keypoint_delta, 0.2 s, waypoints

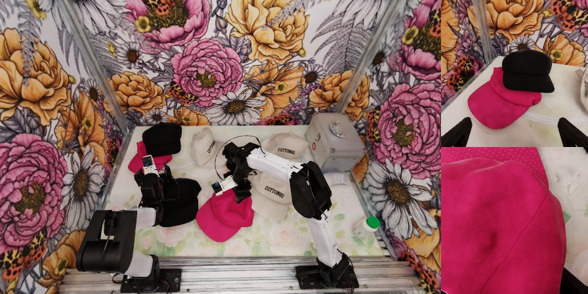R 47 815 441, -22 97 -14, -43 4 90, 87. L -290 732 516, -28 21 94, 96 2 29, 93. Camera 866, -1 76 65, 100 1 0

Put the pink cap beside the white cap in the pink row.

R488484464491503513505498497 L500500500
